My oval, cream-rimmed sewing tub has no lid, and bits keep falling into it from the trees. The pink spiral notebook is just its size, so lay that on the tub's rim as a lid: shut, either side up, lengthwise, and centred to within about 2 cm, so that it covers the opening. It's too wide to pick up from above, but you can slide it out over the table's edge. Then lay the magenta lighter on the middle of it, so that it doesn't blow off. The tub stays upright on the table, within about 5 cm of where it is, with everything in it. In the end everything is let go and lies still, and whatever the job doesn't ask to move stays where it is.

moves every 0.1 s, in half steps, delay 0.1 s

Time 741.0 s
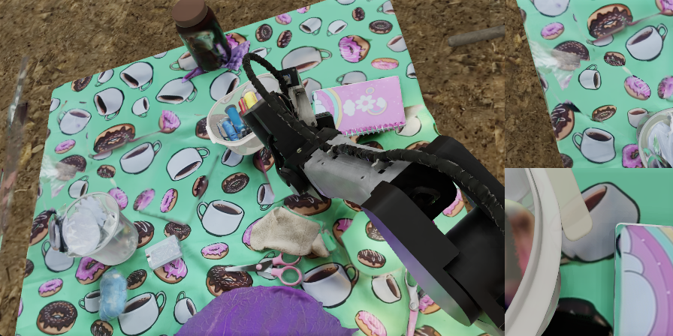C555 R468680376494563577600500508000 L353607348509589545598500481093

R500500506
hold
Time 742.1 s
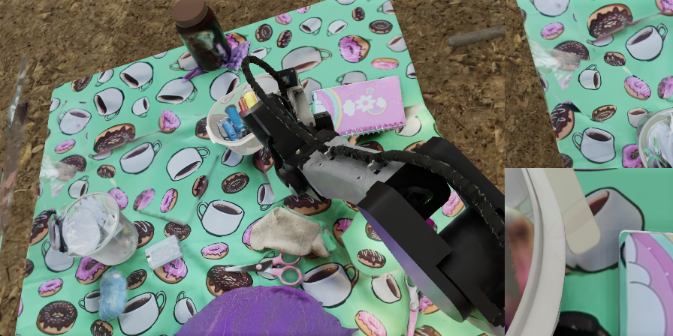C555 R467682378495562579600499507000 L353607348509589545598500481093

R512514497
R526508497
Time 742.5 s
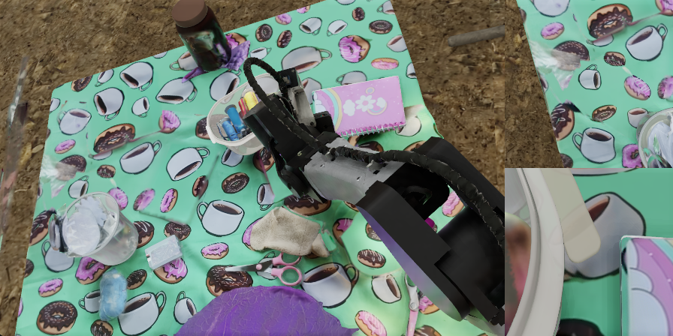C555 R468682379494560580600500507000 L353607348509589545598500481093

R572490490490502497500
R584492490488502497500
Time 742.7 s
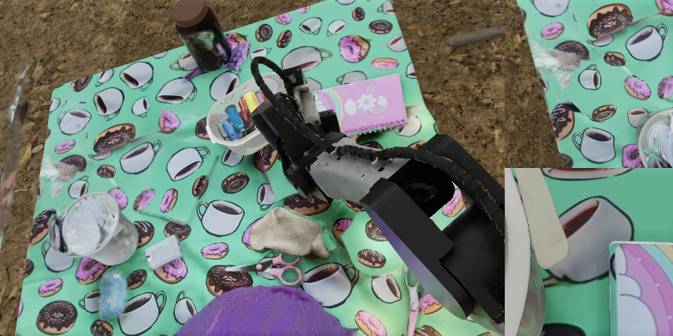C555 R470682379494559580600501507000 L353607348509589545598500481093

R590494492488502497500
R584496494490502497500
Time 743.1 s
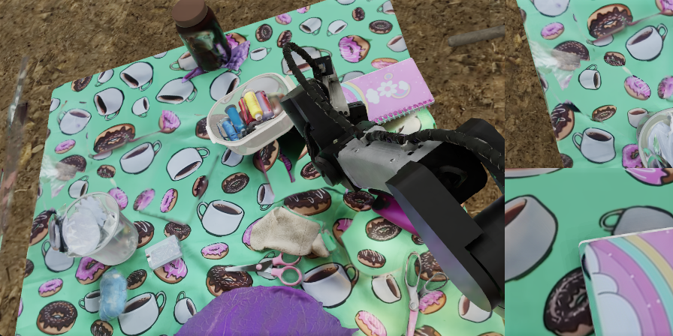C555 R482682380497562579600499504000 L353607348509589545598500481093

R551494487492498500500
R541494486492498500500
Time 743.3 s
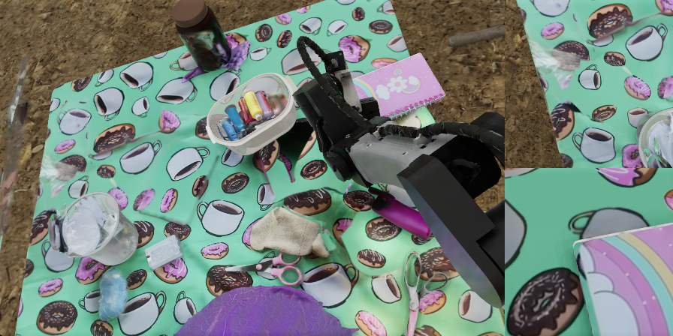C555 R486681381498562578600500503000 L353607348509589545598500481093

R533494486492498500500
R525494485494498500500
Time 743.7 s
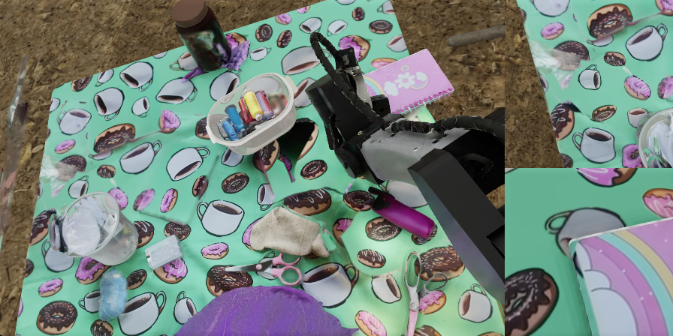C555 R490681381497563578600500503000 L353607348509589545598500481093

R513492485494498498500
R511478485494498500500
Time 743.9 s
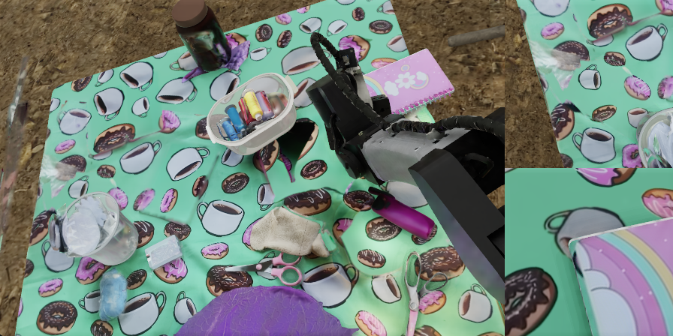C555 R490681381497563578600500504000 L353607348509589545598500481093

R509466484494500500500
R505450488
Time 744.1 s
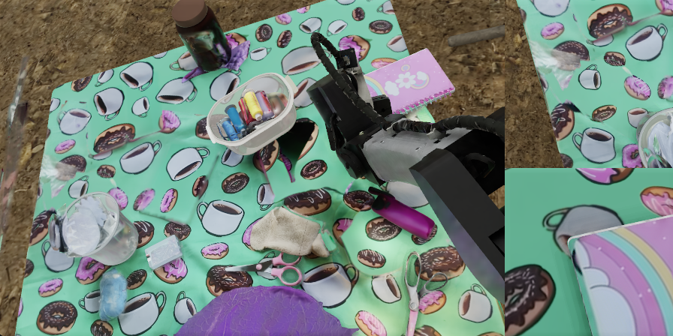C555 R490681380498563577600499504000 L353607348509589545598500481093

R500438490
R498444496
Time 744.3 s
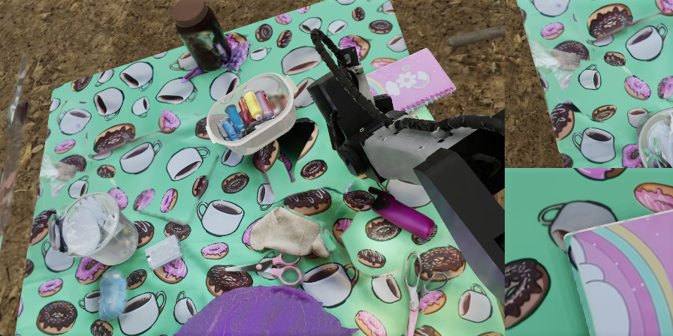C555 R491680379498565576600498504000 L353607348509589545598500481093

R494450500
R494458502
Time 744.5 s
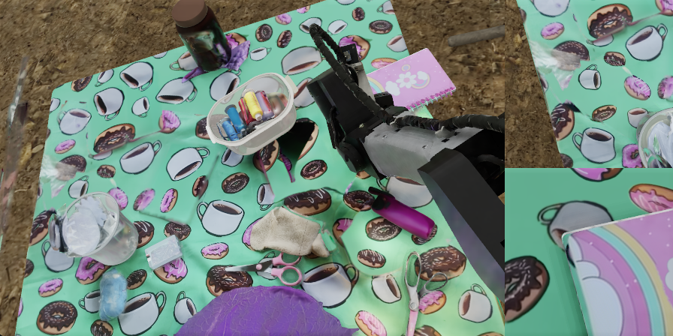C555 R491678378499566575600497504000 L353607348509589545598500481093

R494462502
R494462504504500506500
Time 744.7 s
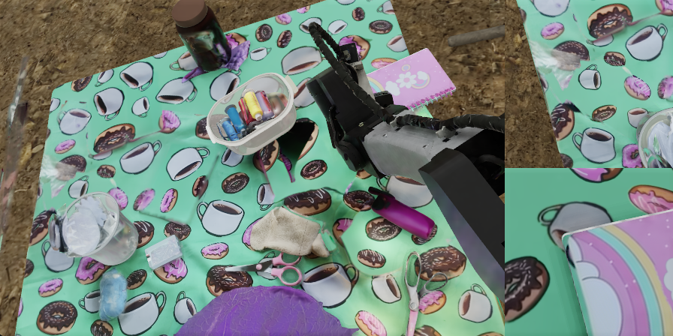C555 R491678378499566575600497504000 L353607348509589545598500481093

R492460504504500506500
R492462504504500506500
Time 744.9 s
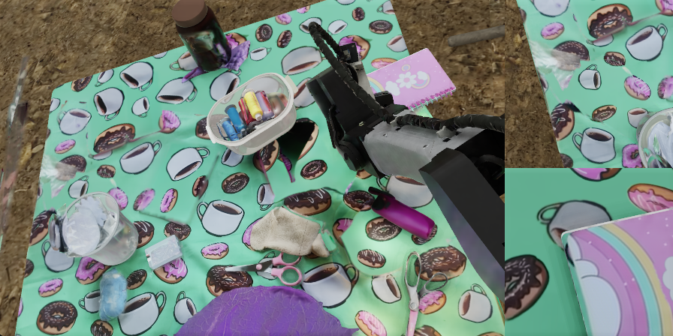C555 R492678378499566575600497504000 L353607348509589545598500481093

R492470504504498504500
R494488502
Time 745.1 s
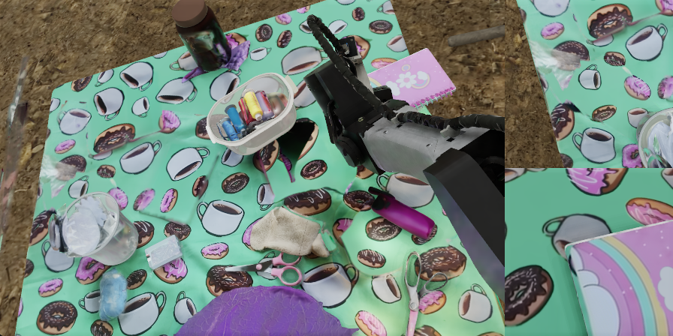C555 R491674379498565576600498504000 L353607348509589545598500481093

R496504498
R498510498
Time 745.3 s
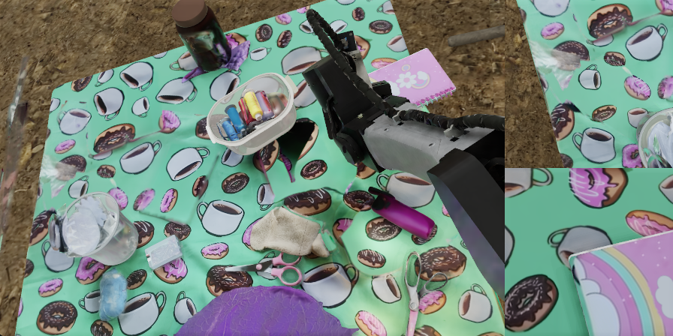C555 R491672379498564577600499504000 L353607348509589545598500481093

R498510498
R500510498
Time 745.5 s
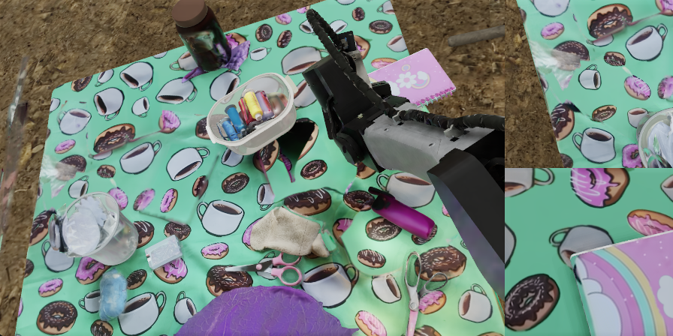C555 R491672379497564577600499504000 L353607348509589545598500481093

R500508498
R502508498
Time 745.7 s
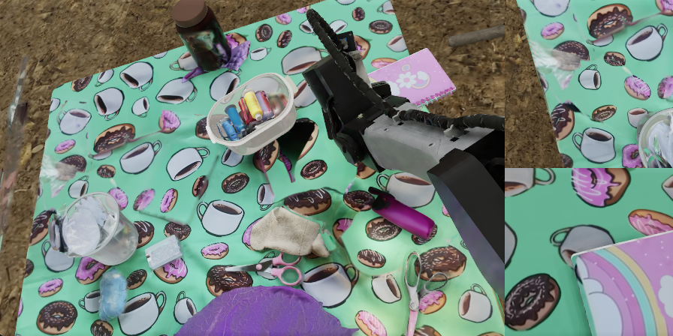C555 R491672379497564576600499504000 L353607348509589545598500481093

R502508498
R502508498
R500508498
R500508498
R502508498
R502508500
R502508498
R500508498
R500508498
R502506500
R510498500498502510514
R516486501499504520506
R532472504502504538500
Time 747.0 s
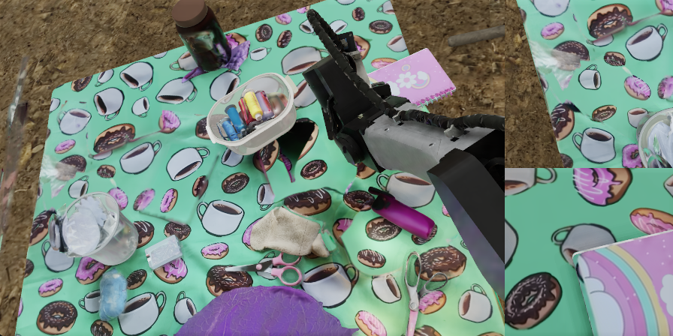C555 R491673379496565576600501505005 L353607348509589545598500481093

R545448510505506556500
R553426517510506572507
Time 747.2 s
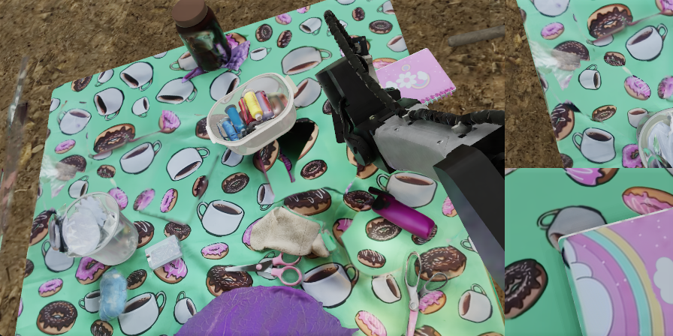C555 R494676377493568573600507503002 L353607348509589545598500481093

R549412526514504583507
R545416524514500589509
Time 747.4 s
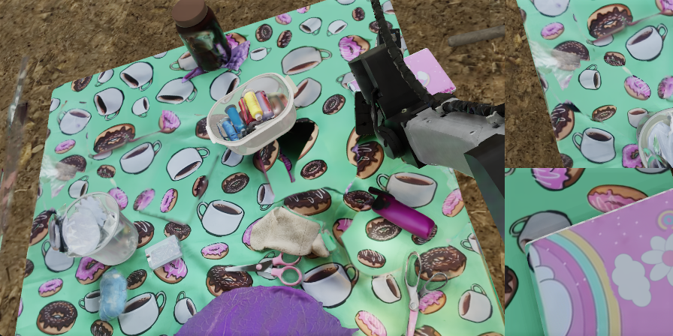C555 R501674378486566573597523498006 L353607348509589545598500481093

R541430520513496591505
R541438516511492594508
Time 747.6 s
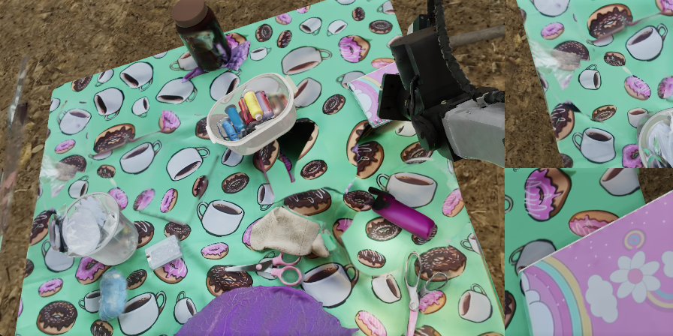C555 R507671380476561575591542495012 L353607348509589545598500481093

R541438516511488594506
R549442518511482594511
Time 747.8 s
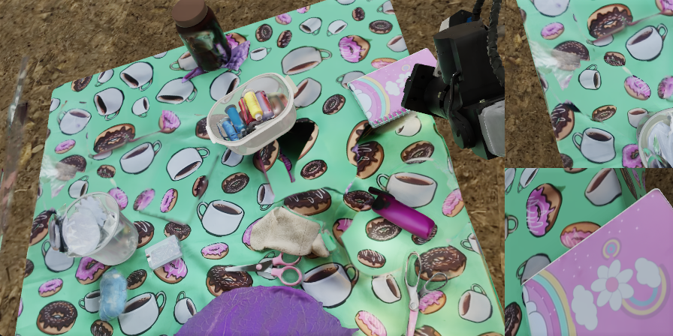C555 R513670381464555576579561493017 L353607348509589545598500481093

R557454517509476592508
R565486511502468588512
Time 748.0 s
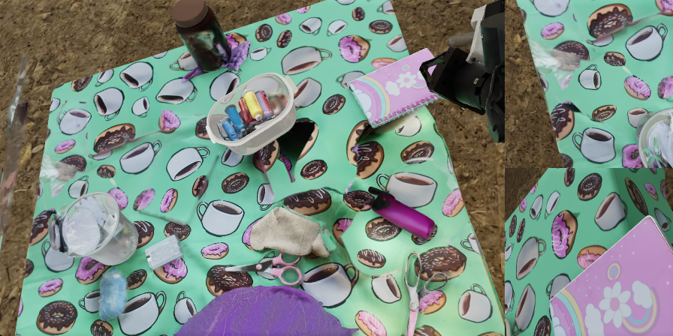C555 R520665383453543577563577495024 L353607348509589545598500481093

R570504505496460584508
R564502505498456578512
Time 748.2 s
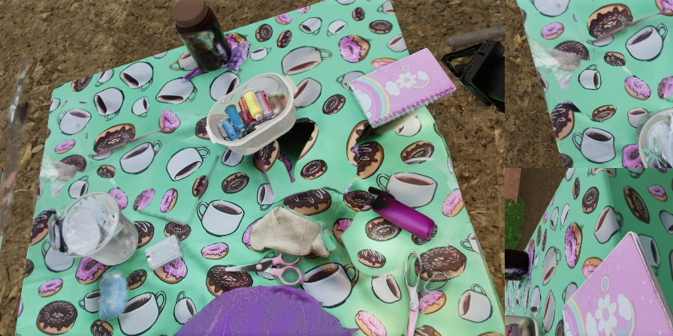C555 R528668385442533575545589495031 L353607348509589545598500481093

R560492503502452574508
R528504497505452560506
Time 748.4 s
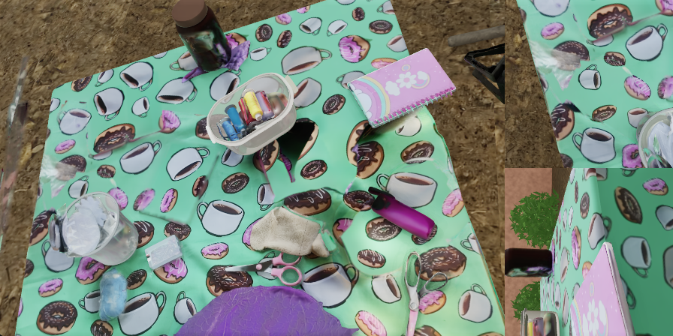C555 R536671387432522570526596495039 L353607348509589545598500481093

R499522488502452548500
R469532480501458530500
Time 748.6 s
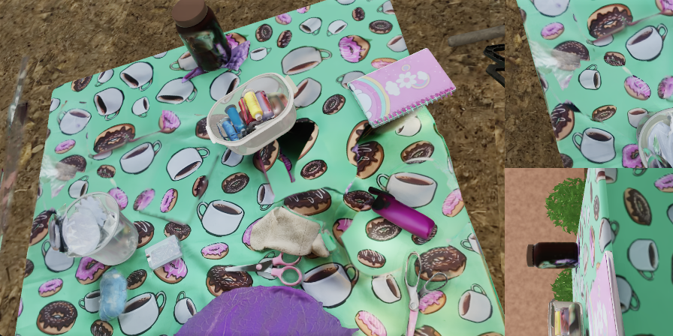C555 R541674388425510565510599497042 L353607348509589545598500481093

R449534479501462520500
R443514483504470510500
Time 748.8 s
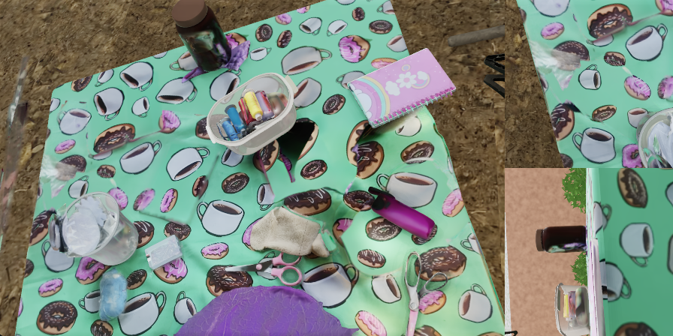C555 R540679387419504558502600495043 L353607348509589545598500481093

R439502487506476506500
R437494489506480502500
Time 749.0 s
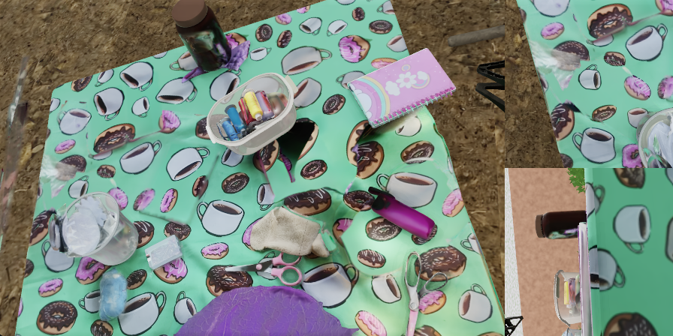C555 R536681386415502553499600495043 L353607348509589545598500481093

R439492491506482500500
R448498493504486500500
